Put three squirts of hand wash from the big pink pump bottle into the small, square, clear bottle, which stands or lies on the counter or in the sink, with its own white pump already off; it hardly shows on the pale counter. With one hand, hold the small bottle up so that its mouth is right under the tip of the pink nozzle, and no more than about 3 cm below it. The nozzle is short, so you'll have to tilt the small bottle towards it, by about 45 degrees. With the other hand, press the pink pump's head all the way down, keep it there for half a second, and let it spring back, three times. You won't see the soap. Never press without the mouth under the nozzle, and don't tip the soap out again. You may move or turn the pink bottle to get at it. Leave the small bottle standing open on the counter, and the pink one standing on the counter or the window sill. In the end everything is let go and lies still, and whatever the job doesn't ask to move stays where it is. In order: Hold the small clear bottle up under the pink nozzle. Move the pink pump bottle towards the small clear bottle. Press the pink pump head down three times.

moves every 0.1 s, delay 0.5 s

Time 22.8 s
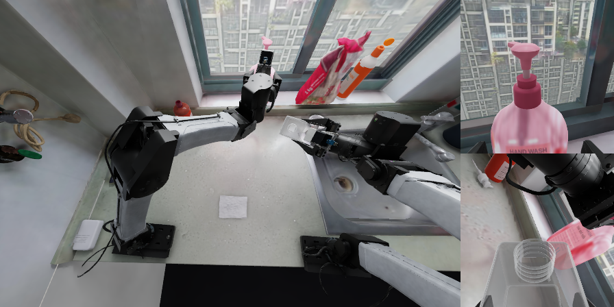C563 R549596319430527566536433565062 L528580364526498597597501474071

hold
hold
hold
L500500509
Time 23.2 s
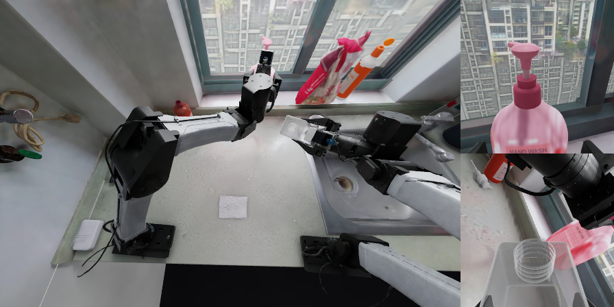C563 R549596320430526566537434565062 L528580364526498597597501474071

L499499517499501500500
L500499530
L499501538497503501500
L498504543497502501500
L500508541496502502500
L504510534496502502500
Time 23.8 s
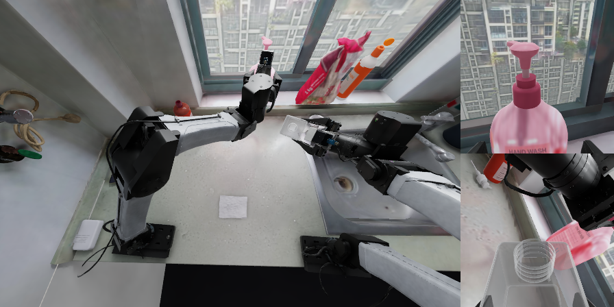C563 R549596320430526566537433565062 L529580365526497597597500474071

L507511527495502502500
L505511521496502502500
L502510518496502501500
L498509513496501501500
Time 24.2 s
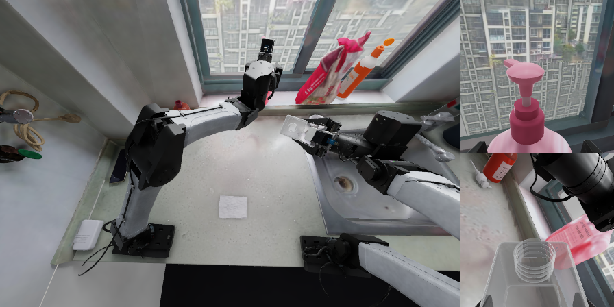C563 R549596320430527567537433565062 L530577376526496596596500474071

L495508510497500501500
L495506507497500500460
L495505506498500500460
L496505505498500499474
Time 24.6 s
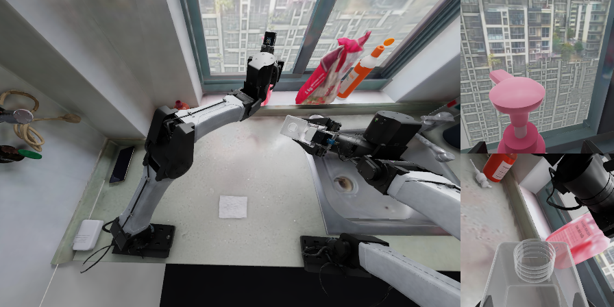C563 R549596320430527567537434565062 L533578383528497596596500472071

L498506504498501500489
L498506503498501500489
L499505502498501501489
L500505502
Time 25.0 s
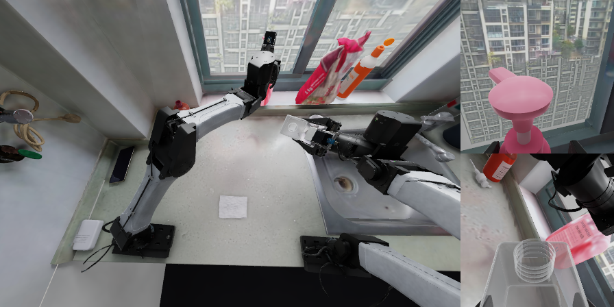C563 R549596320430527567537434565062 L533579385528498596596501472052

L500505501
L500505501
L500505500
L500505500
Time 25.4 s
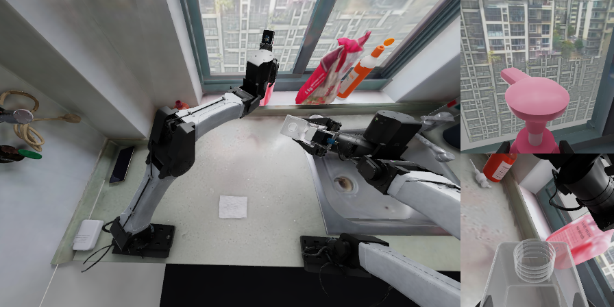C563 R549596320430527567537434565062 L532579386527499596596499473037

L500505500
L500505500
L500505500
L500505500
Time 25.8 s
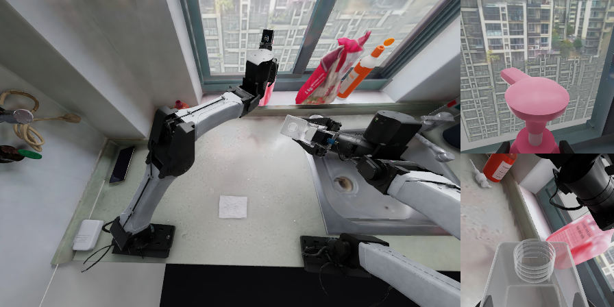C563 R549596320430527567537433565062 L532579386528499596596499472037

L500505500
L500504500
L500504500
L500504500
L500504500
L500504500
L500504500
L500504500
L500504500
L500504500
L500504500
L500504500
L500504500
L500504500
L500504500
L500504500
L500499499
L500494498
L499488497
L499481496
L499475495
L499470494
L498467494
L498464493
L498461493503500498490
L497458493504500498490
L497459493504500497490
L497459493504499497490
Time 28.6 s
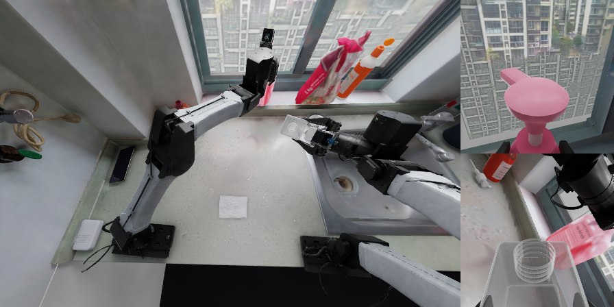C563 R549596320430527567537433565062 L532579386528501596596500472037

L497459493505499497490
L497459493505499497490
L497460493505499497490
L497460493505499497490
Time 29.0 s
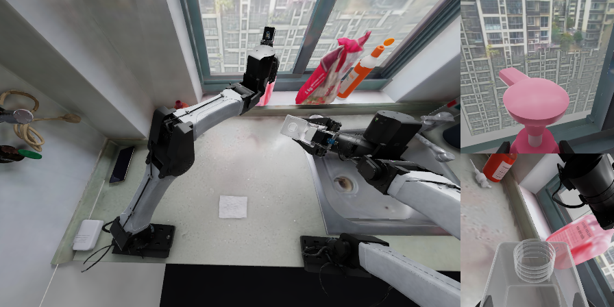C563 R549596320430527567537433565062 L532579386529504596596501471037

L496461494505499497490
L495462495506499496490
L496463495507499496490
L497464496507499495490
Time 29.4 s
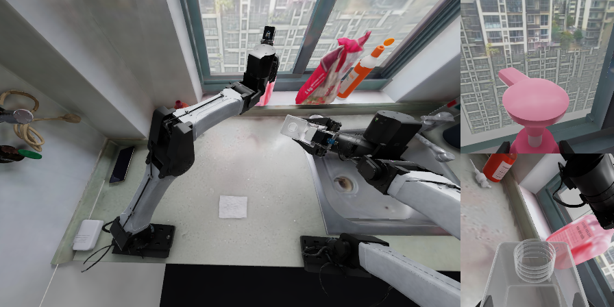C563 R549596320430527567537433565062 L532579386529505596596501471037

L497464497508499494490
L497465498508499494490
L497466498508499493490
L497466499508499493490
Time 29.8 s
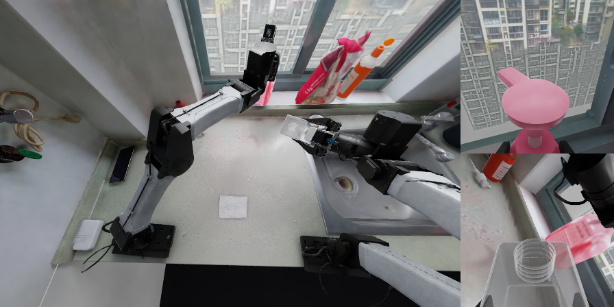C563 R549596320430527567537433565062 L532578386529508595596502471037

L497467499508499492490
L497467499508499492490
L497468499507499492490
L498469499507500492490
